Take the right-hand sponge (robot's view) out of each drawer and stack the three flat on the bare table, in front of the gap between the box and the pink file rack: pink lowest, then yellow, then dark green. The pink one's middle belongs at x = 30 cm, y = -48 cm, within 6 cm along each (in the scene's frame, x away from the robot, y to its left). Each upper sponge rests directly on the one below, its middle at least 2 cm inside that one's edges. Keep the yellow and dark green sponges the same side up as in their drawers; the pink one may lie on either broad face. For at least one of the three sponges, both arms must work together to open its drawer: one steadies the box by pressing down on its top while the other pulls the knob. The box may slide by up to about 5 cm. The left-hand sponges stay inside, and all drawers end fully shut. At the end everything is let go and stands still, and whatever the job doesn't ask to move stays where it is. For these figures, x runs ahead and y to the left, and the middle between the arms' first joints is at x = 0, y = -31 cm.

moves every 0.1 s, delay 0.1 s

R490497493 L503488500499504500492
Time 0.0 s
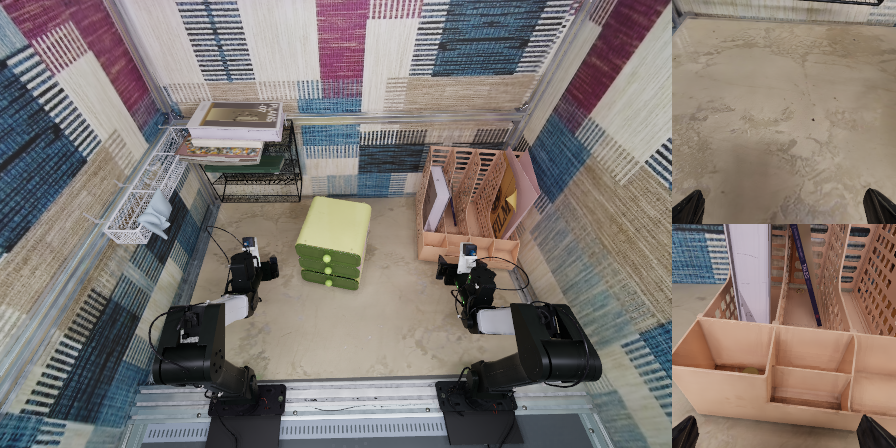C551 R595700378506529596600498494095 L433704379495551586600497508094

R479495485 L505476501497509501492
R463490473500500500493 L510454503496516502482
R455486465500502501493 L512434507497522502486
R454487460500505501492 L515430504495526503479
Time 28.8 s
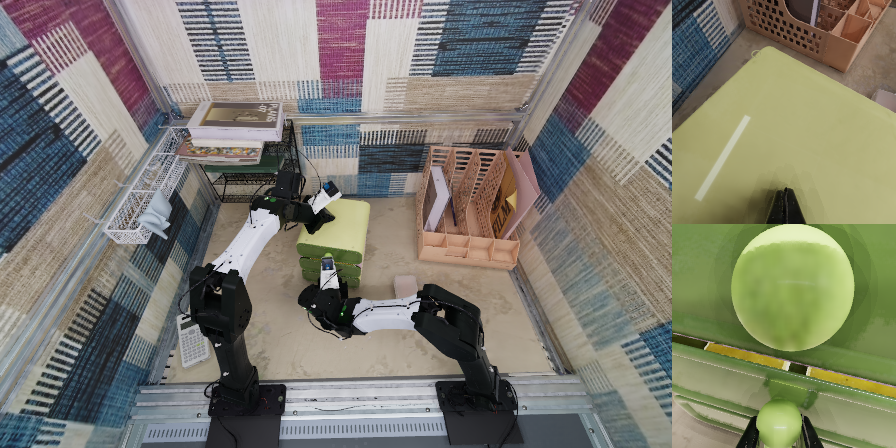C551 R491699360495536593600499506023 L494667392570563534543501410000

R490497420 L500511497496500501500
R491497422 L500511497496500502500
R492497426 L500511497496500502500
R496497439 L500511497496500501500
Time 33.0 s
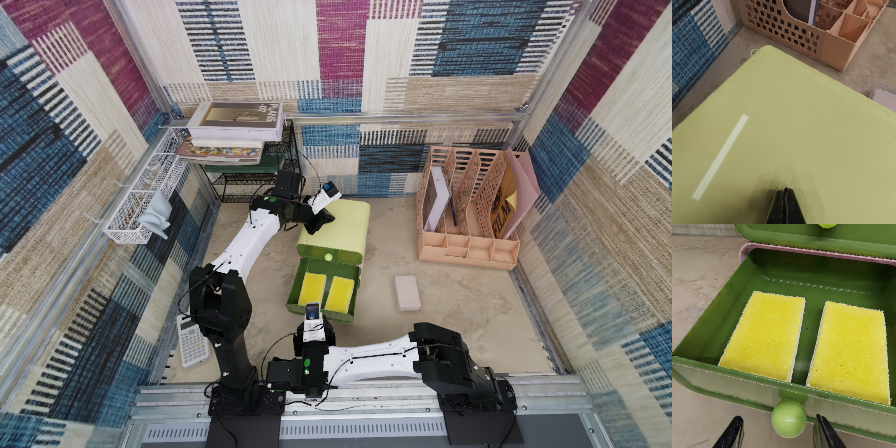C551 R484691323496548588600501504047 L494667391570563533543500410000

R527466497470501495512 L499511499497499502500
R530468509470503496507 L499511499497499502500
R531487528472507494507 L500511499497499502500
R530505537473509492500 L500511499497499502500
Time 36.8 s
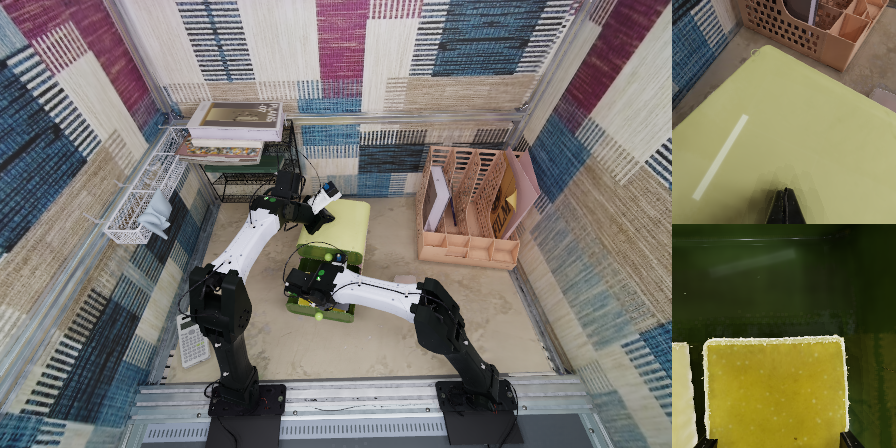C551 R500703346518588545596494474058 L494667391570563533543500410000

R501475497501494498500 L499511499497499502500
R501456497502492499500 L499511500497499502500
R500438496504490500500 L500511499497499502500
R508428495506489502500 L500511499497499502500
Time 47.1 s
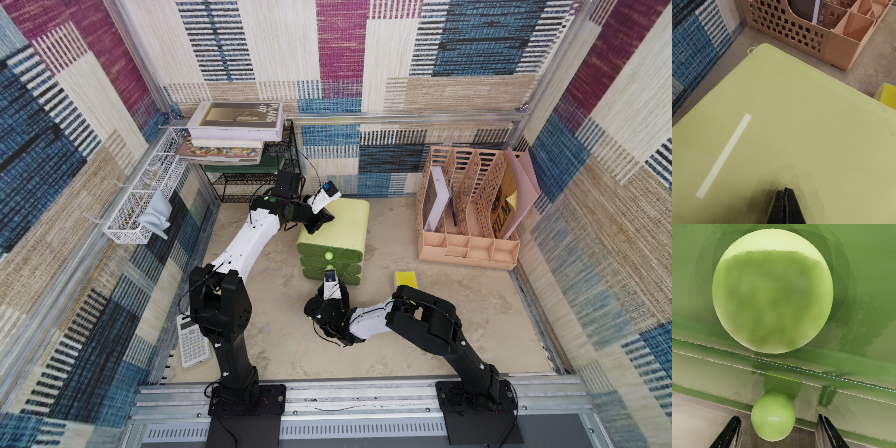C551 R494718365495535594600498506045 L494667392569563535544501410000

L501511497496500501500
L501511497496500501500
R500499503500499500486 L500511497496500501500
R498498505500499500486 L500511497496500501500
R498499504500498500492 L500511497496500501500
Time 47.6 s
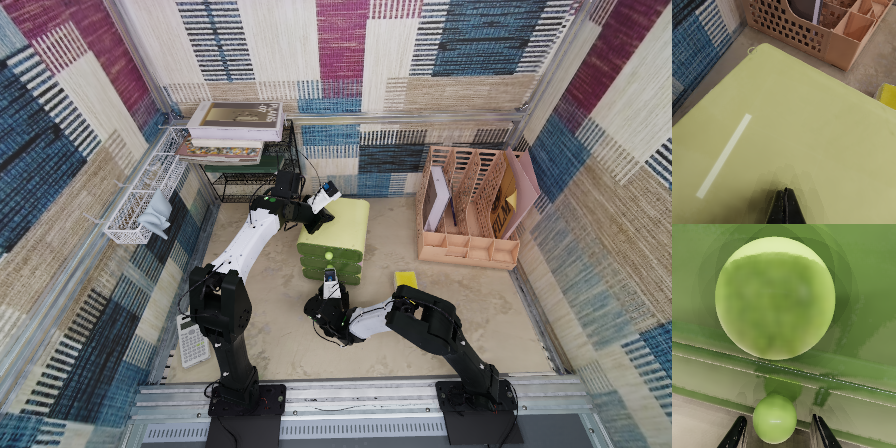C551 R494717365495535594600498506032 L494667392569563535544502410000

R499500502 L501511496496500500500
R500500502500499500478 L501511496496501500500
R502500502500500500478 L501511496496501501500
R501501501500500500487 L502511496495501501500
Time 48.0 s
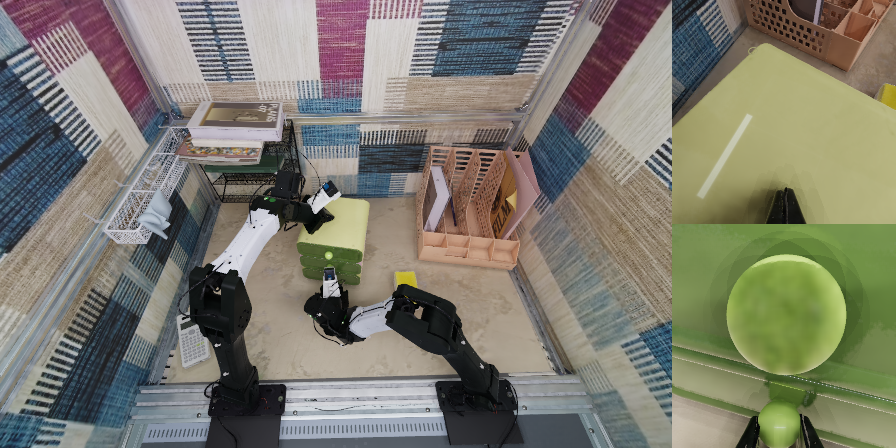C551 R493717366493535594600498508023 L494667392569563535544502410000

R502501501500500500487 L502511496495501500500
R501501500500500500487 L501511496495500500500
R500501490 L501511496495500500500
R498501480 L502511496495501501500
R495501460 L502511496495501501500
R494501442 L502511496495501500500
R492501425 L501511496495500500500
R491501419 L501511496495500500500
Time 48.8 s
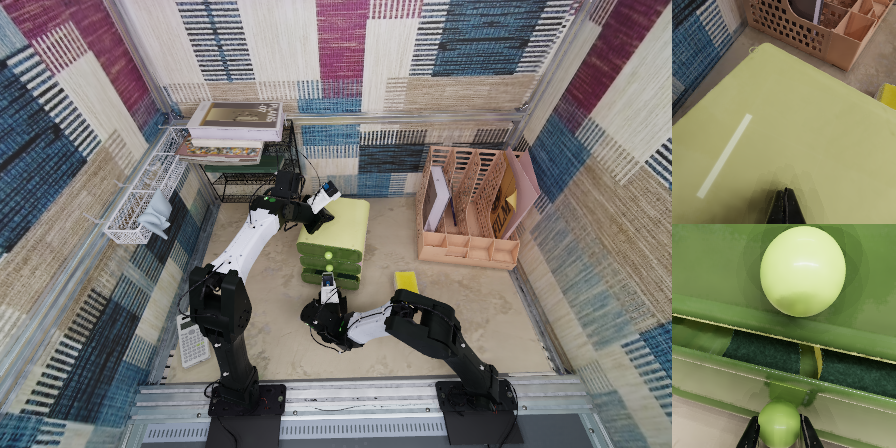C551 R491717356494533594600498506023 L494667392569563535544502410000

R492501422 L502511496496501501500
R493501427 L502511496496501501500
R496501440 L501511496496501500500
R498500452 L501511497495500500500
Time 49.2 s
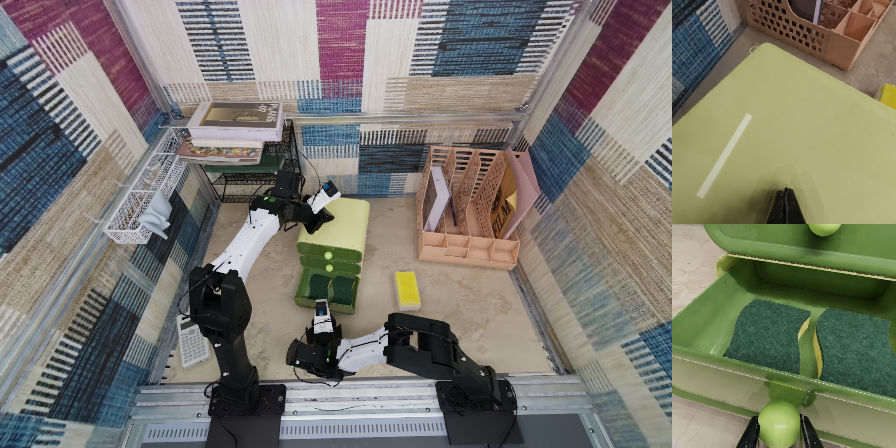C551 R487717336495533594600498506023 L494667392569563535544502410000

R501500468 L501511496495500500500
R503500479 L502511496496501500500
R504500486 L502511496496501501500
R504500488 L502511496496501501500
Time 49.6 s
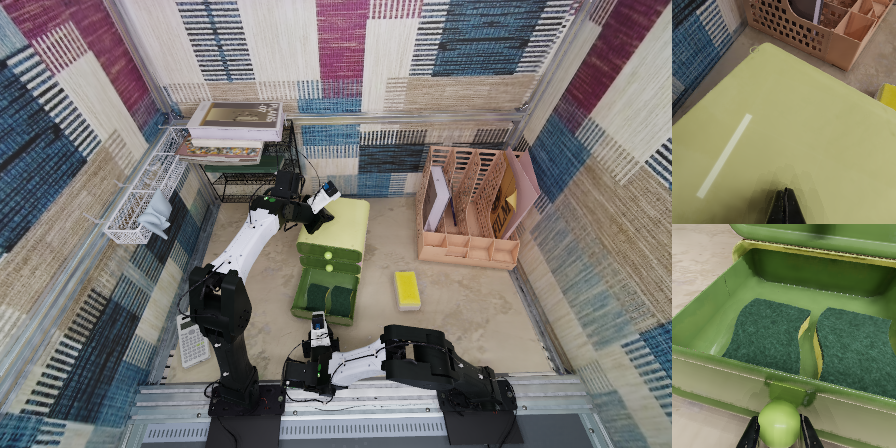C551 R486717331495534594600499506023 L494667392569563535544502410000

R504500489 L502511496495501500500
R504500489 L501511497496500500500
R504500491 L501511497496500501500
R504500494 L502511496496501501500
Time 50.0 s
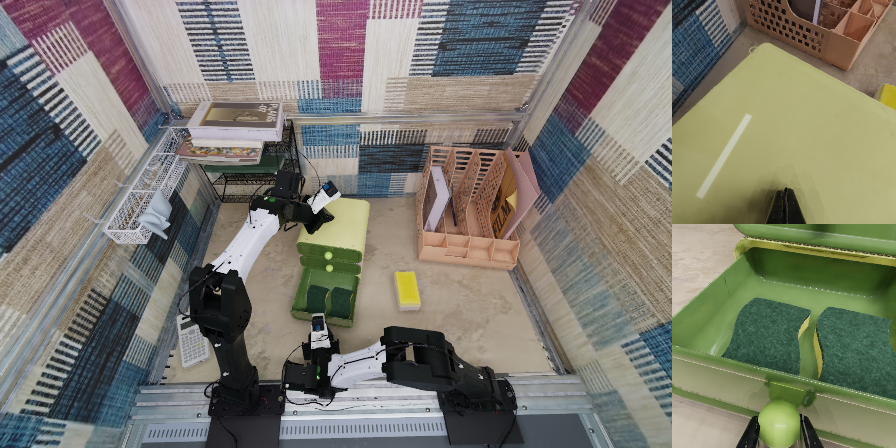C551 R486717329494535594600499507023 L494667392570563535544501410000

R504500497 L501511497496500501500
R504500500 L500511497496500501500
R503500501 L501511497496500501500
R503500501 L501511497496500501500
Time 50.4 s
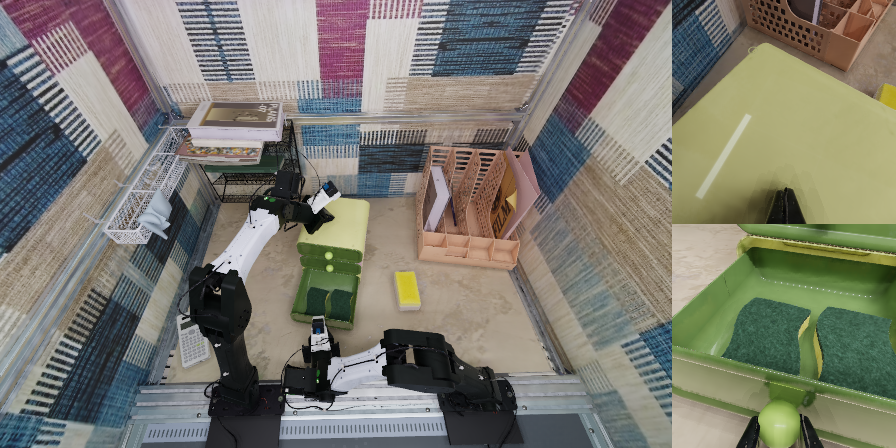C551 R486717328494535594600499507023 L494667392570563535544501410000

R502500501 L501511497496500501500
R502500501 L500511498496500501500
R502500501 L500511498496500501500
R502500501 L500511497496500501500
R502500501 L501511497496500501500
R502500501 L501511497496500501500
R502500501 L501511497496500501500
R502500501 L500511497496500501500
R502500501500501500514 L500511497496500501500
R502500501500500500514 L500511497496500501500
R502500501500500498511 L501511497496500501500
R500499500501499496500 L501511497496500501500
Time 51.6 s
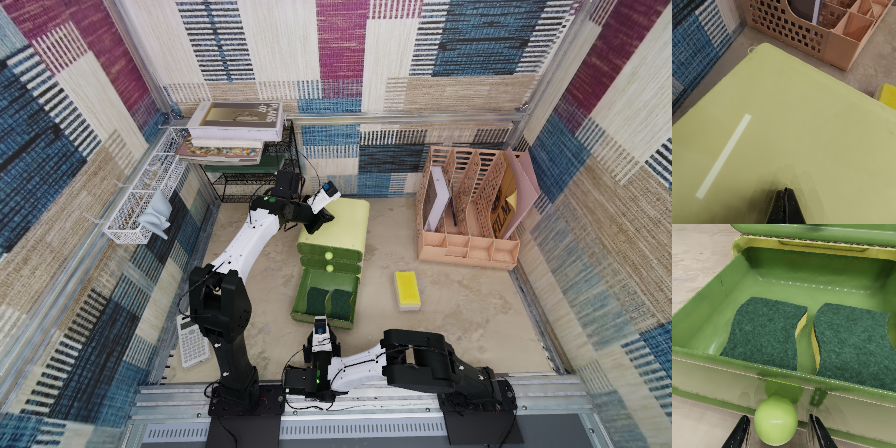C551 R487718328494535594600502505035 L494667392570563535544501410000

R497496500501498497500 L501511497496500501500
R496496500501498497500 L500511497496500501500
R495493495496499497500 L500511497496500501500
R494490488490499497500 L500511497496500501500
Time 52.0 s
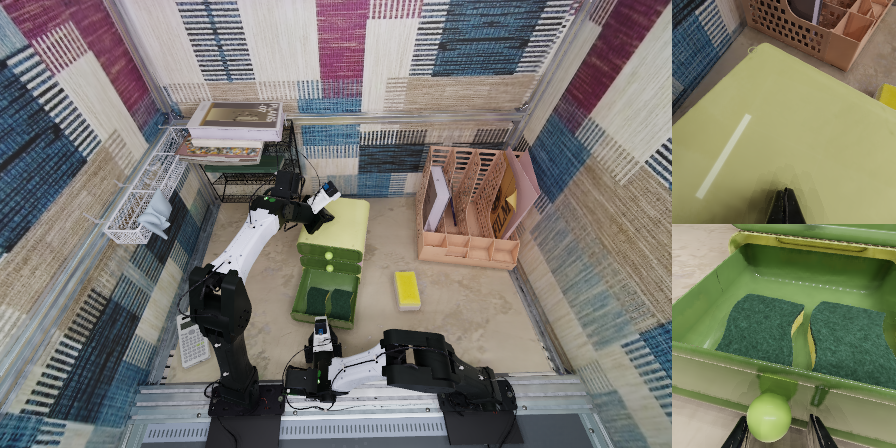C551 R488718328495535594600499506036 L494667392570563535544501410000

R495482483483499498509 L501511497496500501500
R499479477476499499509 L501511497496500501500
R510467480472499499514 L501511497496500501500
R517457486469500499509 L500511497496500501500
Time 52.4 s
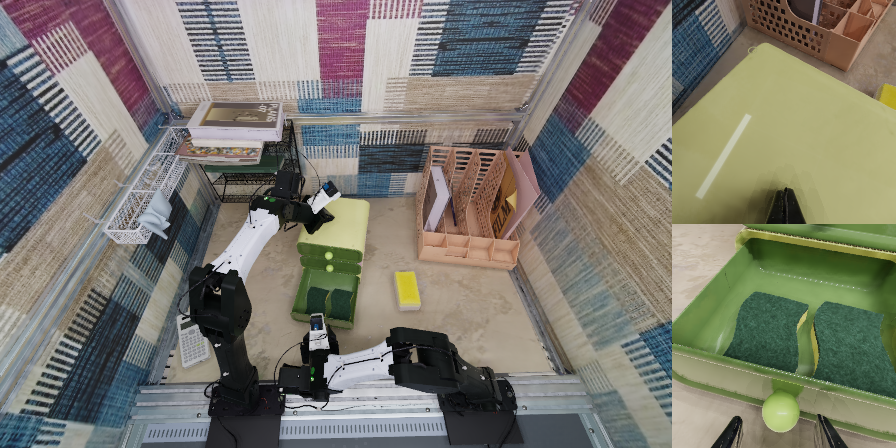C551 R487712325496546589600497506046 L494667392570563535544501410000

R524461500469503498511 L500511497496500501500
R526470513469505497507 L500511497496500501500
R527492530470509495506 L501511497496500501500
R526508537471511493500 L501511497496500501500
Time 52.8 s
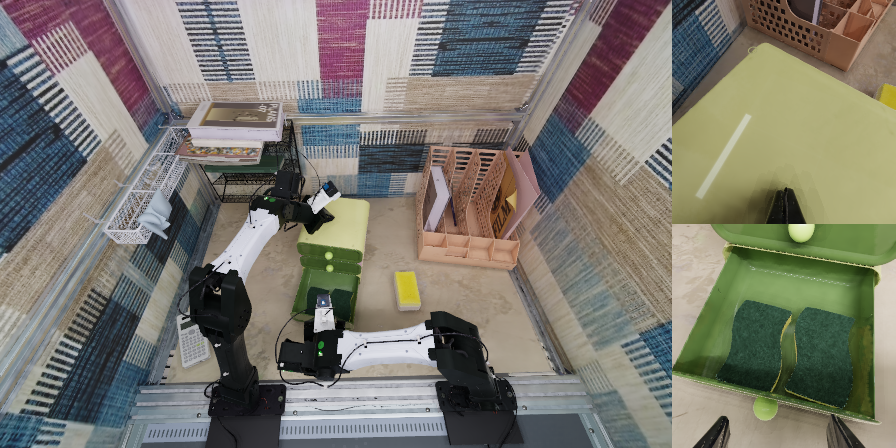C551 R493697329500569573600501499060 L494667392570563535544501410000

R522518539472511494500 L501511497496500501500
R518523539472511495500 L500511498496500501500
R513539526476507495510 L500511497496500501500
R509549515480504495510 L500511497496500501500
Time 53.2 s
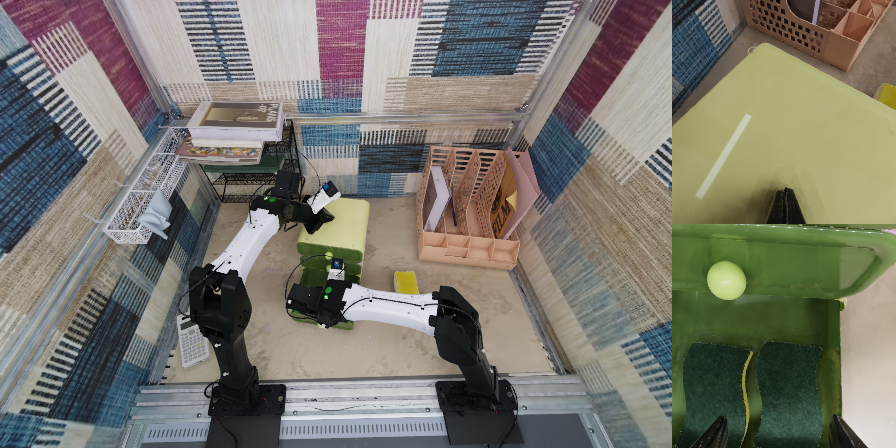C551 R500699347512582556598497482065 L494667392570563535544501410000

R504552501485500496511 L501511497496500501500
R498552493490497498506 L501511497496500501500
R496540492493497500500 L501511497496500501500
R495527494494498501500 L500511497496500501500
